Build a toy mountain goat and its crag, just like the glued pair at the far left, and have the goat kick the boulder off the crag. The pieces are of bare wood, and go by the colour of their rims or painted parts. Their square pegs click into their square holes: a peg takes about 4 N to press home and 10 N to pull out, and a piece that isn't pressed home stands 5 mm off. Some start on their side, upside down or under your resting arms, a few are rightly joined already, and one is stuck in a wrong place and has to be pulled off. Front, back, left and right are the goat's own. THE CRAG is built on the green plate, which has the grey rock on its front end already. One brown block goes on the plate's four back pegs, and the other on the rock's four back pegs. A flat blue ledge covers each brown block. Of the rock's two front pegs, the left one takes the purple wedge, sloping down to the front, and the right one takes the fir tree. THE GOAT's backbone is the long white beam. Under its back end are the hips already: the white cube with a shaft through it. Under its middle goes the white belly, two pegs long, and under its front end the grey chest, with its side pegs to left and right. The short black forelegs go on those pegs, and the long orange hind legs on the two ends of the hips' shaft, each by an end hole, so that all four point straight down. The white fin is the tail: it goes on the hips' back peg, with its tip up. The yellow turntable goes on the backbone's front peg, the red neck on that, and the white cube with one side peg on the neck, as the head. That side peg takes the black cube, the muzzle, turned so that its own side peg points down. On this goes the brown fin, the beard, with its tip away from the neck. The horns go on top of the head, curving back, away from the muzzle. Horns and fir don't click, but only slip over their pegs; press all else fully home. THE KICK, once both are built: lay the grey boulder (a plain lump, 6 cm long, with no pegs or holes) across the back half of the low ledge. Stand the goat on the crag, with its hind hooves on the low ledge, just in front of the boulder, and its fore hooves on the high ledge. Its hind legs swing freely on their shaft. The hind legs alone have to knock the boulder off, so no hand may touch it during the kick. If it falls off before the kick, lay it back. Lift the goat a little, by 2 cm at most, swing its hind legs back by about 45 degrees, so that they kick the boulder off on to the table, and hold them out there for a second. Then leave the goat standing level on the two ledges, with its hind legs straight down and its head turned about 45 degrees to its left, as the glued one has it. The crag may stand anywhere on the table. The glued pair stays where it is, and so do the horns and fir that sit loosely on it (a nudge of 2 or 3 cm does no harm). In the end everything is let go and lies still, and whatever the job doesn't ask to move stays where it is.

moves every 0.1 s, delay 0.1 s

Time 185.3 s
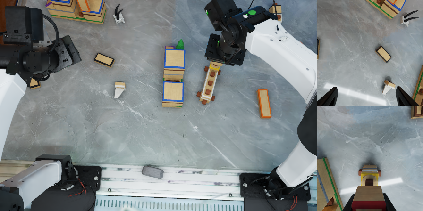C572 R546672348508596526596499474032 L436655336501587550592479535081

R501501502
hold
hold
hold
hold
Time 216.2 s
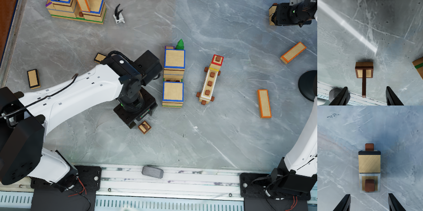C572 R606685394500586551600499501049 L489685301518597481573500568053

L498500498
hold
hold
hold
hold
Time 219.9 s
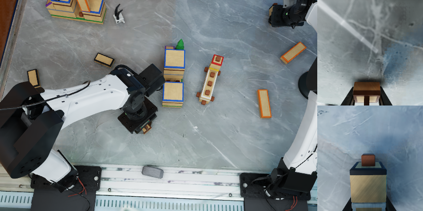C572 R606694400500586551600499501032 L490696298517597480574501568031

R500500499500500500468 L500500500500500500469
L500500500500500500469
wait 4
R500495499 L500490500
R500490499 L500482500
R500484499 L500467500
R500478499 L501453501
R500477499 L501455501
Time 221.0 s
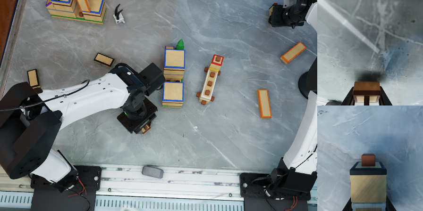C572 R606694399500587550600499501032 L491691299516597480574501568031

R495468500502501502490 L505458504503505495490
R491461500503502503490 L508463506504510491490
R482452497506503506490 L514469511508515487490
R474442497508504508490 L519473515511518483490
R469438494510505510490 L520477518513519482490
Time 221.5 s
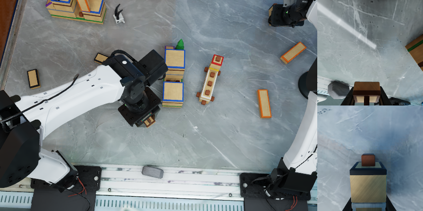C572 R603689398499587549600502497032 L494680300524595482580491559031

R466442491510506513490 L523478523515520481490
R466451488509506514490 L525476525518521480490
R466456488508506515490 L527474526519521479490
R467456488509506515490 L527472527520521479490
R466454487509506516490 L527470527521520479490
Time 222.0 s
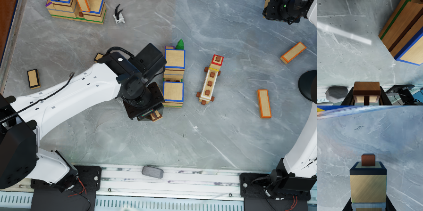C572 R591676392492583555598516490032 L500678305537592486588471538031

R467452486509506516490 L527468528523520479490
R467451485510506517490 L526466527524520479490
R467453483509505517490 L525464527525520479490
R468456481508505518490 L524463527525520480490
R468457480508505518490 L524462526526520480490
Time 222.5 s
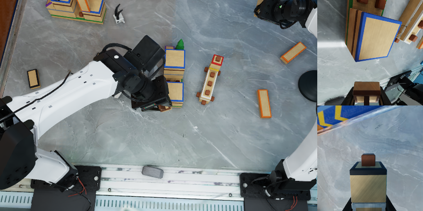C572 R579665385483578561593533484032 L507673310551585492586450511031

R469458479508505518490 L523461526527519481490
R469459477507504518490 L523459526528519481490
R469459476507504519490 L522457526529519481490
R470461474506503519490 L521455525530519481490
R471463473506503519490 L521453525531518481490
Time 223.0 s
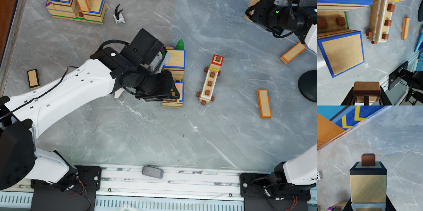C572 R568656374473571565584551479032 L512668315563578497576438482031

R472465472505503519490 L520451524532518481490
R473466471505502519490 L519450524532518481490
R474468470504502520490 L518450523533517481490
R475469470504501520490 L517449522533517482490
R476471469503501520490 L517451521534517482490
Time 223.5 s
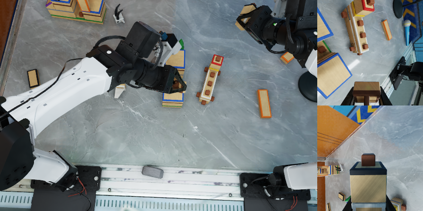C572 R558650362462564567570567476032 L517661320574567502560435453031

R477472469503501519490 L516454521535516483490
R478474468502500519490 L515460521535516483490
R479475468502500519490 L514466521535515483490
R480477468501500520490 L512474519535515484490
R481478467501499520490 L511480517534514485490
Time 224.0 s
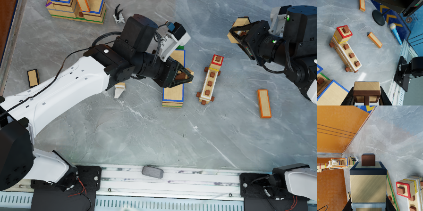C572 R550646348451556567554580473032 L521655324584554507541446426031

R482480467500499519490 L510482516535514486490
R483481467500498519490 L510482516535514487490
R483482467499498519490 L508481515536513487490
R484484467499498519490 L508480514536513487490
R485486467498497519490 L506481511536512487490
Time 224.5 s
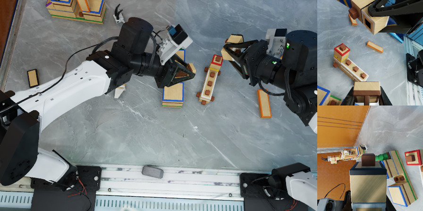C572 R544645335440548564537588469032 L523656327590543508524468408031

R486487467498497518490 L505481511536512487490
R488488467498496518490 L504481509537511488490
R488489467497496518490 L503480509537511488490
R489490468497496518490 L502479506537511488490
R489492469496495517490 L501479505537510488490
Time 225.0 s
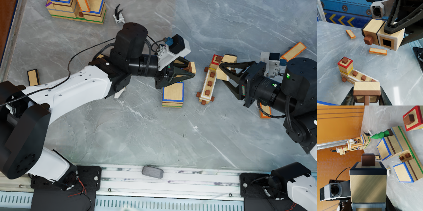C572 R540646321430540560520591463032 L523656328595531508510497401031

R490492471497495516490 L499480504537510488490
R491492474497495515490 L498481502538509489490
R492492478498496513490 L497481501538509489490
R493492481498496512490 L497481499538509489490
R494492485499496510490 L496481499538508489490
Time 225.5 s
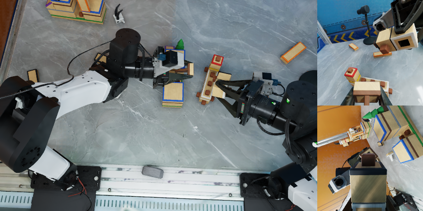C572 R537648312423533554507590456032 L522656328598519506500529404031

R495491487500497509490 L495481498538508490490
R496490491502497506490 L494482496538507490490
R497489494503498505490 L493482495538507490490
R498488497504498503490 L492484493537506490490
R498489498505498503490 L492484493537505490490
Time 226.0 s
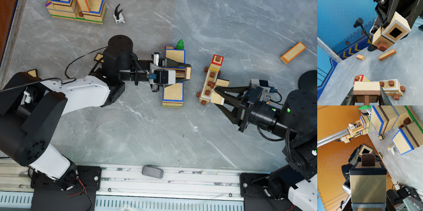C572 R536648309420529553502589454032 L520656325600509503497560420031

R498491498504498502490 L492484492538505490490
R498491498504498502490 L493484491538505491490
R498492498504498502490 L503482489533504492490
R499493499503499501490 L511481489528503492490
R499496499 L516482490523502493490
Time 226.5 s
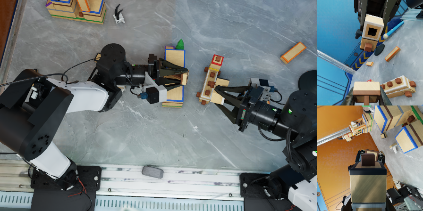C572 R536646308419526552501590456032 L519655321600501498498582443031

L514486494517500494490
L511486499513498495490
L510486503510497496490
L510487503508497496490
L510486504507497496490
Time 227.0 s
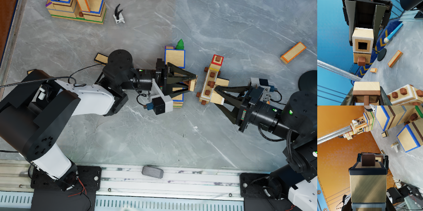C572 R536646308419526552501590457032 L524654317600499495498587451031

L510486505507497496490
L511485506507498496490
L511484506507498496490
L508485507506498497490
L505487507506497497490
